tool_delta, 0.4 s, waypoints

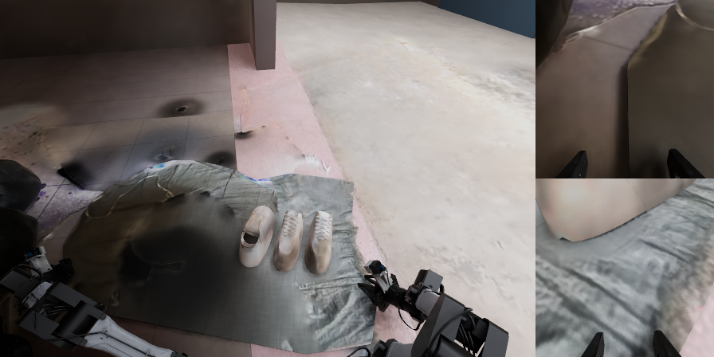R 327 822 296, -51 62 60, 76 0 65, 38. L -766 838 362, -43 54 73, 85 -2 52, 60. Camera 856, 0 72 69, 100 0 0

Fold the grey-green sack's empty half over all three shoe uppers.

R484497506500500501499 L480504510500497500499
